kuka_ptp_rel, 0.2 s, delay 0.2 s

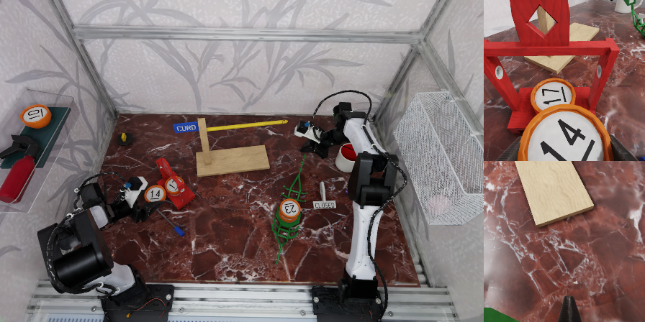R joints -2 138 120 -65 -41 -78, 498 -216 90, 13 65 -75, 98 -20 0, 0. L joints 31 85 30 -8 65 61, 293 300 93, 62 -69 -38, -75 -67 0, 68. Camera -146 6 945, 57 0 -82, 2 -100 1

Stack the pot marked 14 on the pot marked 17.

R: PTP_REL {A1 -0.02, A2 -0.07, A3 -0.13, A4 0.05, A5 -0.11, A6 -0.10}
L: PTP_REL {A1 0.07, A2 0.53, A3 0.36, A4 0.85, A5 -0.11, A6 -0.76}
L: GRIP(57.3)
